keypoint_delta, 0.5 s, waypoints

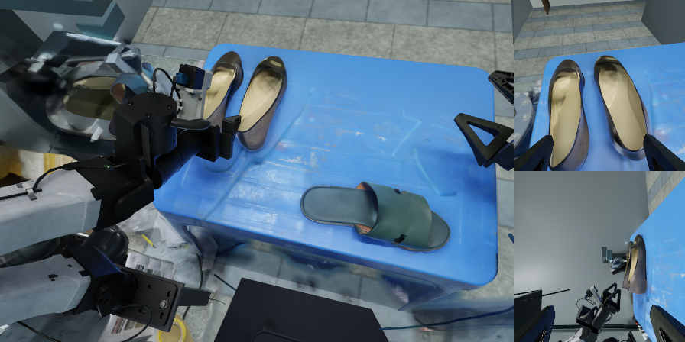R 260 390 257, -68 1 74, 0 100 -2, 91. L -137 458 317, 34 50 80, 91 2 -40, 88. Camera 708, -12 91 40, 99 13 0

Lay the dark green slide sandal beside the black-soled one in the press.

R500500500500495500500504500 L581490482549511327659515446
